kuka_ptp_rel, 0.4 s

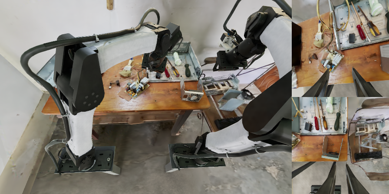R joints -23 83 82 -66 -9 -21, 312 -332 215, 42 0 -91, 0 -100 0, 20. L joints -45 115 106 -60 -23 -27, 375 -48 167, 52 5 -85, -18 -97 -17, 50. Camera -81 5 560, 58 -4 -81, -4 -100 2

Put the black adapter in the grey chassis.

END
